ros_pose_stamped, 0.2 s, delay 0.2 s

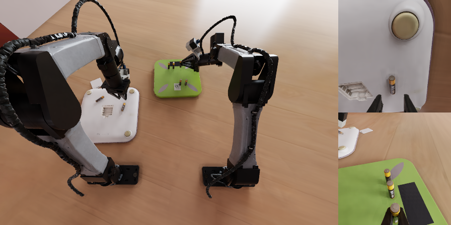R 547 -59 68, 15 93 -33, 98 -17 -4, 9. L 328 231 71, -21 3 -98, -14 -99 0, 27. Camera 54 4 556, 38 1 -92, 2 -100 0
right_pose: {position: {x: 0.5466, y: -0.0589, z: 0.0683}, orientation: {x: -0.632, y: -0.516, z: -0.430, w: 0.385}}
right_gripper: {position: 0.0092}
left_pose: {position: {x: 0.3280, y: 0.2313, z: 0.0711}, orientation: {x: -0.992, y: 0.068, z: 0.105, w: 0.007}}
left_gripper: {position: 0.0275}

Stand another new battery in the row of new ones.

right_pose: {position: {x: 0.5483, y: -0.0554, z: 0.0785}, orientation: {x: -0.611, y: -0.526, z: -0.446, w: 0.389}}
right_gripper: {position: 0.0000}
left_pose: {position: {x: 0.3088, y: 0.2349, z: 0.0746}, orientation: {x: -0.987, y: 0.067, z: 0.144, w: 0.008}}
left_gripper: {position: 0.0283}
